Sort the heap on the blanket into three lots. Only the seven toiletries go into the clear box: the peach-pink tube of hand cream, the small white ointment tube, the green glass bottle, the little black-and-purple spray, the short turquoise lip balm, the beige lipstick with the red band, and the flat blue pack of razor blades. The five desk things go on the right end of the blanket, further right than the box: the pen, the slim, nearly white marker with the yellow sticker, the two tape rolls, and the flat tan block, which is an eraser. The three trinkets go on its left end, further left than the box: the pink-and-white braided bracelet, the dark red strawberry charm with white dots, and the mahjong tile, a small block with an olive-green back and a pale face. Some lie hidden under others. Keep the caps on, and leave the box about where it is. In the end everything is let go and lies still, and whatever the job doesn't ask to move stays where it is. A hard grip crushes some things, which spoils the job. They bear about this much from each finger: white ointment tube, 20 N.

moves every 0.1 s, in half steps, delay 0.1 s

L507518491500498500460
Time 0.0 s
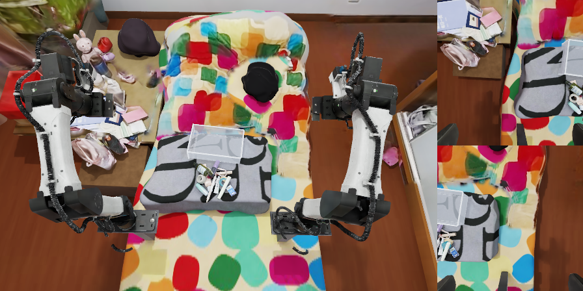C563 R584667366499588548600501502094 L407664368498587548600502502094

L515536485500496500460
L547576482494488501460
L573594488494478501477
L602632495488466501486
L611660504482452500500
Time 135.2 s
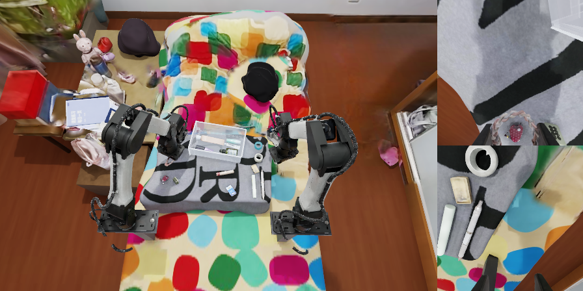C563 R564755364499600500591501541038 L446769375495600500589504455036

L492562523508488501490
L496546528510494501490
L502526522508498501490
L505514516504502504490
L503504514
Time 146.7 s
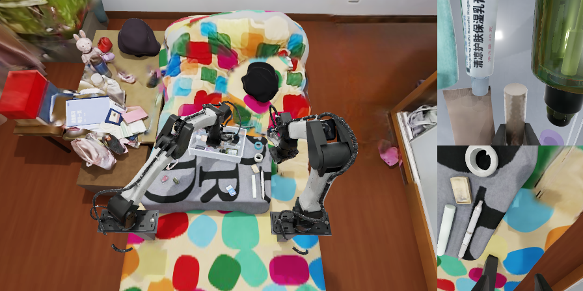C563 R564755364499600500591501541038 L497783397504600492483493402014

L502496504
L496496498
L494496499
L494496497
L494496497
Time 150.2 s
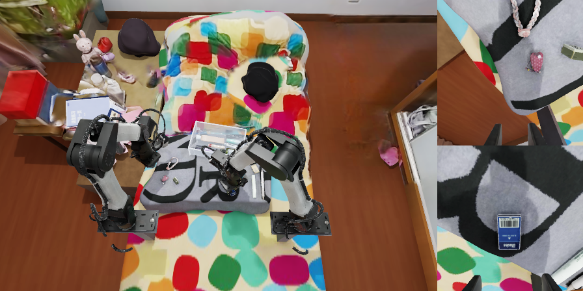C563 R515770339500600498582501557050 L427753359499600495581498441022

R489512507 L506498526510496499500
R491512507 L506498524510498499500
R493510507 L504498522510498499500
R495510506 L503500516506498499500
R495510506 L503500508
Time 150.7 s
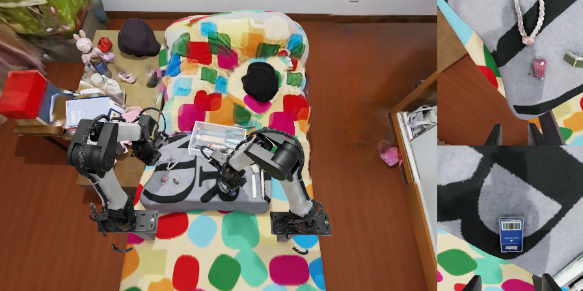C563 R514770339500600499583501556050 L428753362499600499581500442022

R495510506
R496508504
R498504504
R500500504
R502500504
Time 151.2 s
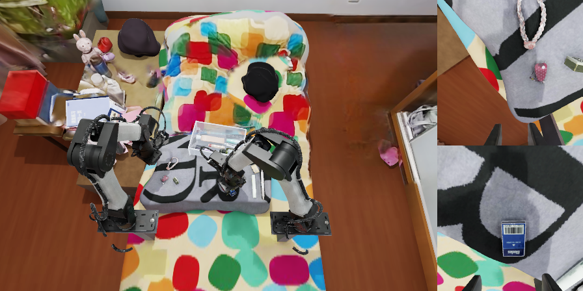C563 R513771339499600499583501555050 L428753363499600500582501442022

hold
hold
hold
hold
R498510500500500502490
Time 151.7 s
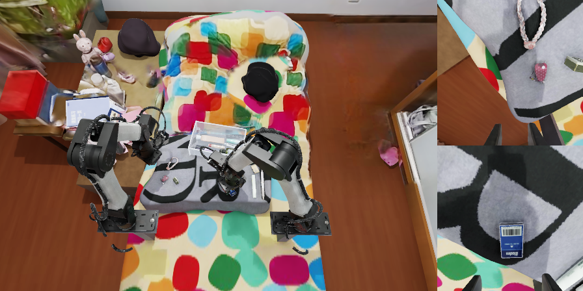C563 R513771340500600501584500555050 L428753363499600500582501442022

R496518502500500502490
R494534503500500502494
R494546505500500504500
R492548505
R490544505
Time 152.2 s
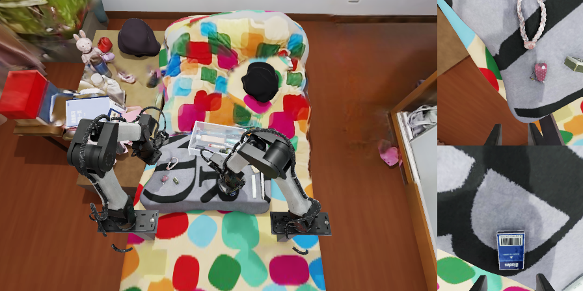C563 R514777340500600500584500555041 L428753363499600500582501442022

R492534505502500504500
R494528503
R496516502500500502500
R498508500
hold
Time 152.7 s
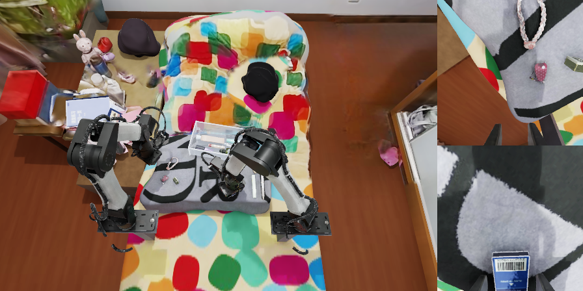C563 R514784340500600500584500555041 L428753363499600500582501442022

hold
hold
hold
hold
R502502498498500498460
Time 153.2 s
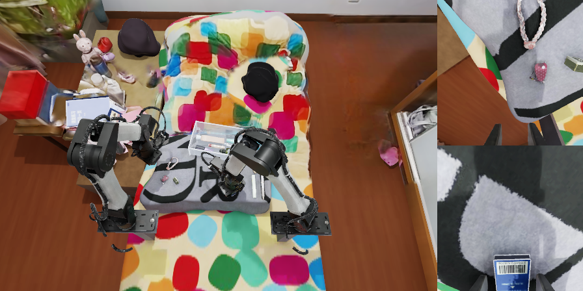C563 R513784340499600501584500555041 L428753363499600500582501442022

R502502498498500498460
R502502498498500498475
R502500498498500498475
R502500498498500498475
R498482500500500500490
R494462505500500502490
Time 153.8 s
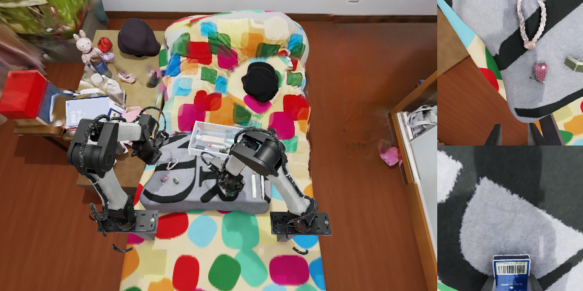C563 R513784340499600501584500555026 L428753363499600500582501442022

R496424524500494502490
R496388545500488502490
R484370596498468502490
R488372636496452498490
R490396661494434495490
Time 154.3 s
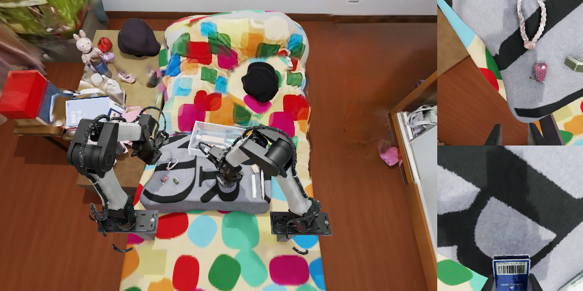C563 R510771350498600502580500560026 L428753363499600500582501442022

R498418661489420491490
R501472652487412487490
R507512644483408485490
R509554622483414487490
R507576608483420489490
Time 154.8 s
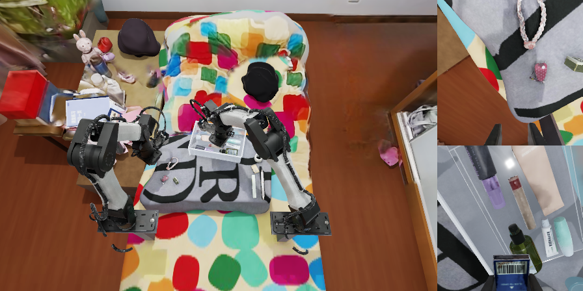C563 R501761391496600505550498587026 L428753363499600500582501442022

R513584561485440491490
R514584525485456493490
R516566499490472495490
R503548508498484502490
R494526505500488504490
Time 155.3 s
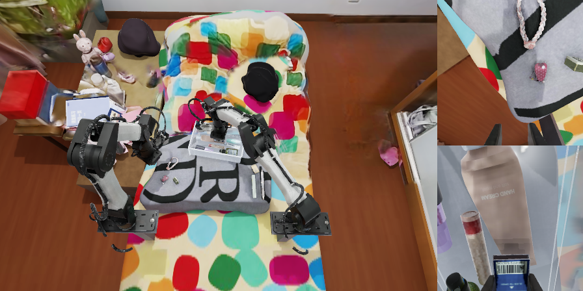C563 R500778403500600499523501597026 L428753363499600500582501442022

R486512503502490504490
R486504505502492504490
R491504507502494504490
R492504505500494504490
R494504503500494504490
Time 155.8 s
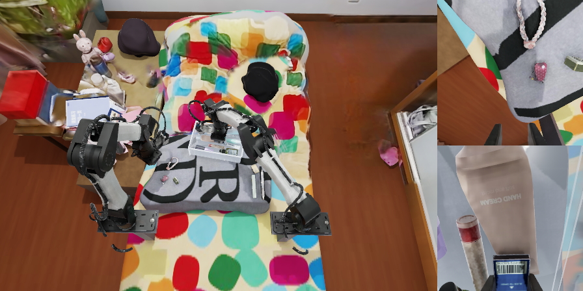C563 R500780403500600499521501598026 L428753363499600500582501442022

R494504503500494504490
R494504503500496504490
R494504503
R494504503
R494504503
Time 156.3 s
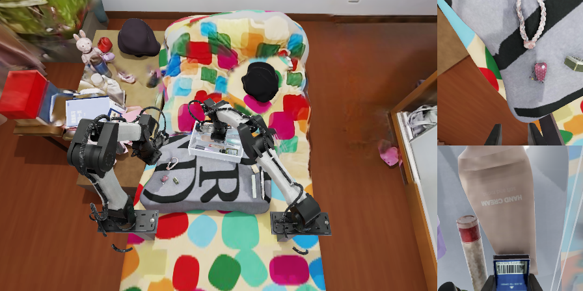C563 R500780403500600499520501598026 L428753363499600500582501442022

R496504500
R496504500
R498504498
R498504498
R498504498
R498504498
R498504498
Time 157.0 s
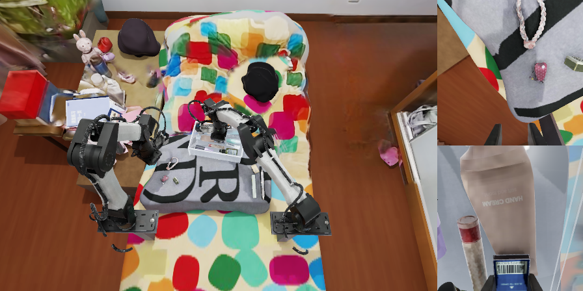C563 R500780403499600499519501598026 L428753363499600500582501442022

R500504498
R502504498
R502504498
R502504498
R504504498500500498514
R504504498500500498508
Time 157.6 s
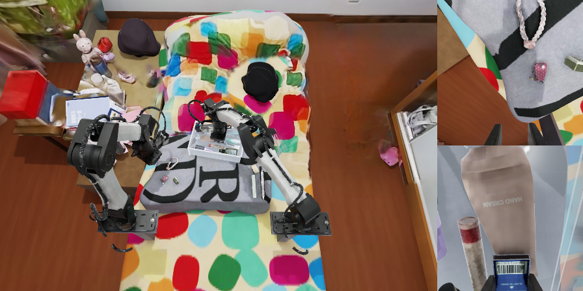C563 R499780403498600499519501598026 L428753363499600500582501442022

R504504498500500498507
R508496495
R506490497
R506488499
R506488499
R501446508504500500500
R493404517508500501500
R516374501502504498500
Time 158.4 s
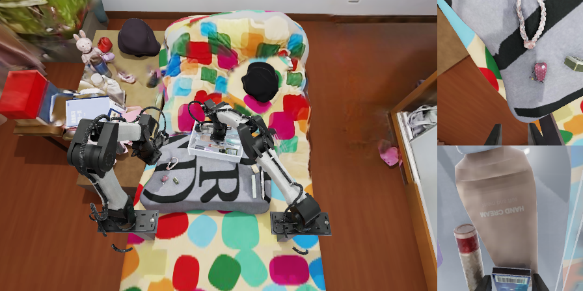C563 R499782403497600499519502598034 L428753363499600500582501442022

R535346491498508496500
R572332472502522500500
R599336457508536501500
R637376436510552503500
R644412443519562506500
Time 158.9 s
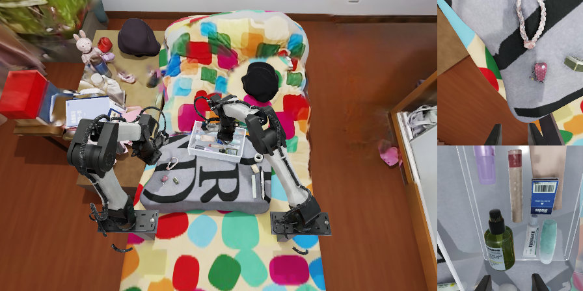C563 R512762391502600491527508596034 L428753363499600500582501442022

R647450439523568508500
R645470437523568506500
R639476442525568506500
R638476446527568506500
R626476453526562504500
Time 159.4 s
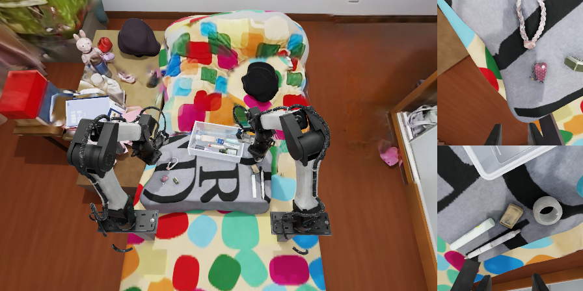C563 R545756367500599490563508578034 L428753363499600500582501442022

R617480458524556502500
R572488492520536500500
R538496517516520499500
R511494533516508497500
R505492530514506497500
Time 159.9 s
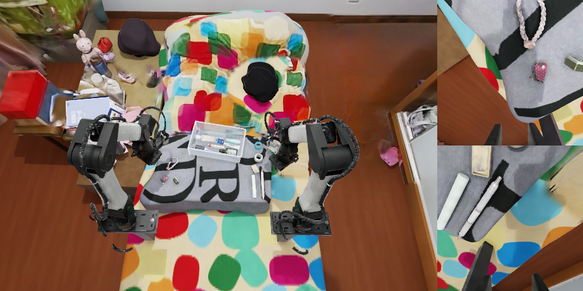C563 R563755357498600494581505558034 L428753363499600500582501442022

R504492524512504497500
R506492522510504497500
R506492520510504497500
R506492518508504497500
R503492516508504497500
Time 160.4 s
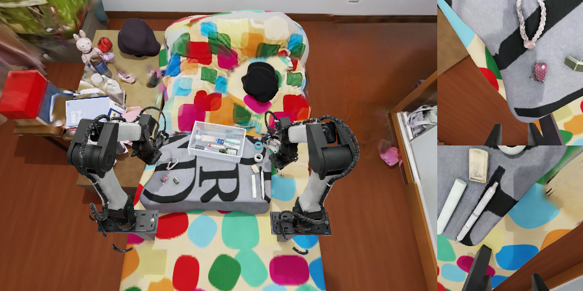C563 R563755358498600496582504558034 L428753363499600500582501442022

R503492514506502497500
R501492512506502499500
R501492510
R499494508
R499494506
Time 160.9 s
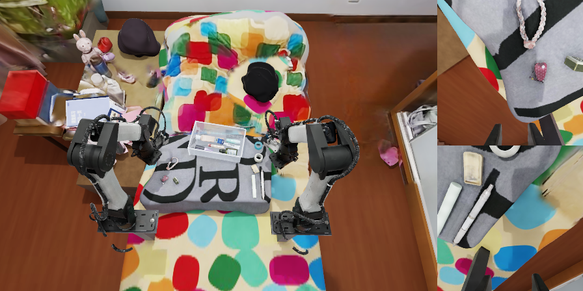C563 R564755359499600498582502557034 L428753363499600500582501442022

R498496504
R500498502
hold
hold
hold
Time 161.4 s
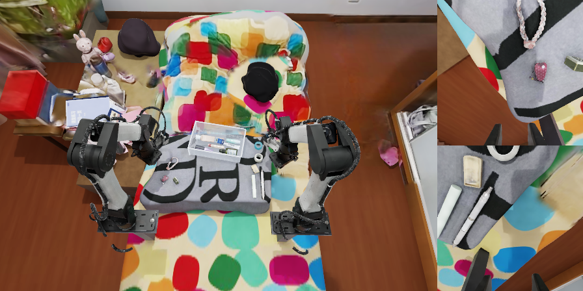C563 R564755360499600500582501557034 L428753363499600500582501442022

hold
hold
hold
hold
hold
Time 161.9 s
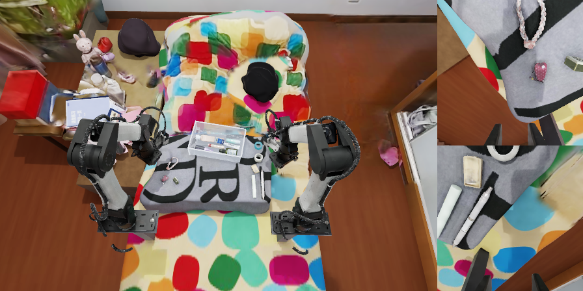C563 R564755360499600500582501557034 L428753363499600500582501442022

hold
hold
hold
hold
hold
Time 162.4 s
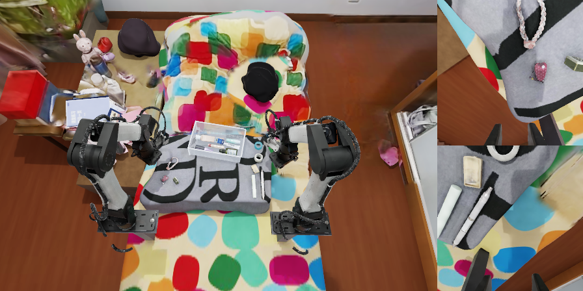C563 R564755360499600500582501557034 L428753363499600500582501442022

done
